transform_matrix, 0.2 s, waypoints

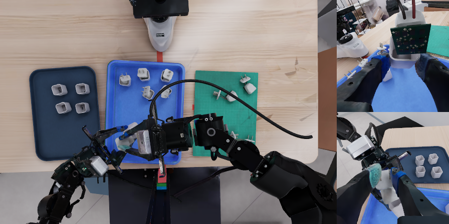R 220 85 245, -12 96 -24, 99 10 -11, 15. L 231 83 155, 55 -84 -4, -82 -52 -24, 31. Camera 298 -14 724, -3 -2 -100, -4 -100 2
right matrix: 0.078 0.990 -0.122 0.220 0.254 0.098 0.962 0.085 0.964 -0.106 -0.244 0.245; gripper: 0.015
left matrix: -0.183 -0.818 0.545 0.231 -0.167 -0.521 -0.837 0.083 0.969 -0.244 -0.042 0.155; gripper: 0.031

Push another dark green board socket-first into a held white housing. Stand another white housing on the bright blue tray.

right matrix: 0.077 0.989 -0.126 0.222 0.258 0.103 0.961 0.084 0.963 -0.106 -0.247 0.238; gripper: 0.000
left gripper: 0.000
